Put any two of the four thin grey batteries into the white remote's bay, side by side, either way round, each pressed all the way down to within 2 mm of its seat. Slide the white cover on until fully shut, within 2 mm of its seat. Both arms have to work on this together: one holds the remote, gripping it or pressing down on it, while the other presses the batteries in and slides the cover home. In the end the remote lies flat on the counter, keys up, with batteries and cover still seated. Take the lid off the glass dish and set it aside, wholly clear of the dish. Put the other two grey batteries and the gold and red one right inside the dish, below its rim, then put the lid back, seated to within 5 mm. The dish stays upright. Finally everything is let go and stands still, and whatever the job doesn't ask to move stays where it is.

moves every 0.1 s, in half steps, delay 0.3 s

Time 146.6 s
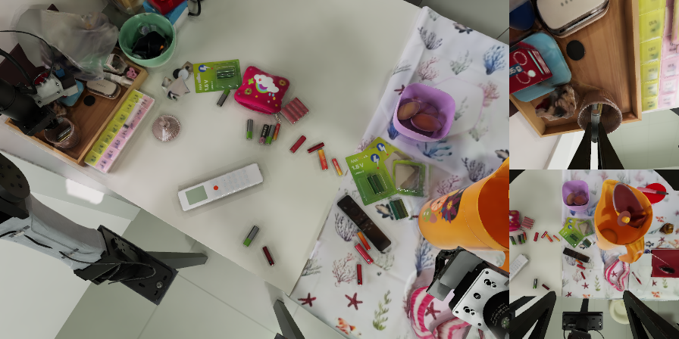C575 R573615246521589541588501452092 L384675322504600506572501431009

L507530487491500496505
L507530487493500495500
L507530487493500495500
L507530487493500495500
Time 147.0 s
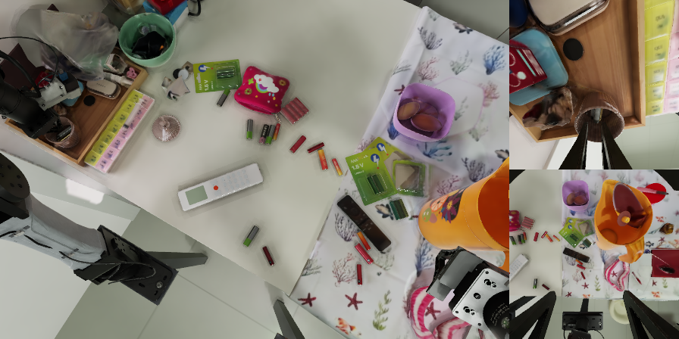C575 R573615246521589541588501452092 L384676322504600506572501431017

L506526490493500495500
L503522494494500497500
L503514496
L502506499
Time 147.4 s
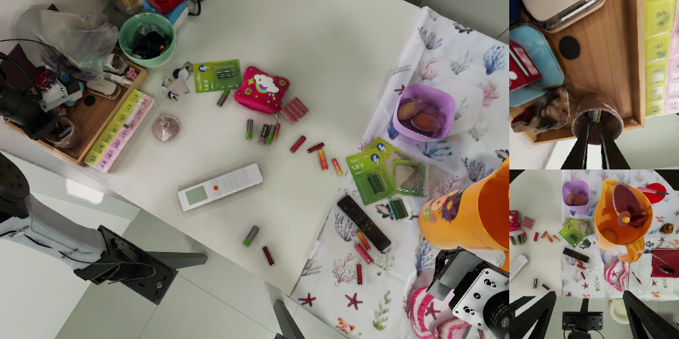C575 R573615246521589541588501452092 L385679321505600504572499431017

hold
L497482504
L497464506
L500418509
